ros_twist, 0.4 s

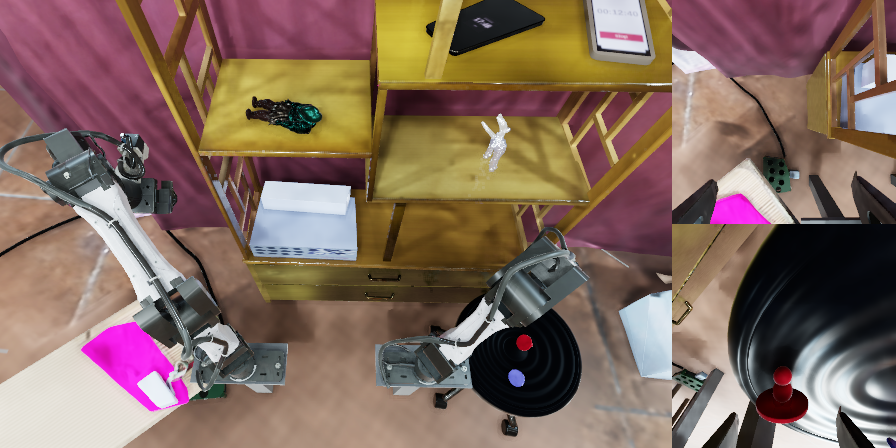R 146 -417 -20, -12 25 -96, -63 -77 -12, 64. L 275 381 311, 49 -1 -87, -1 -100 0, 92. Camera -163 -16 983, 49 1 -87, 2 -100 -1

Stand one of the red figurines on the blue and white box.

right_twist: {linear: {x: -0.004, y: 0.015, z: -0.027}, angular: {x: 0.02, y: 0.01, z: -0.01}}
right_gripper: {position: 0.063}
left_twist: {linear: {x: 0.000, y: 0.000, z: 0.000}, angular: {x: 0.00, y: 0.00, z: 0.00}}
left_gripper: {position: 0.092}
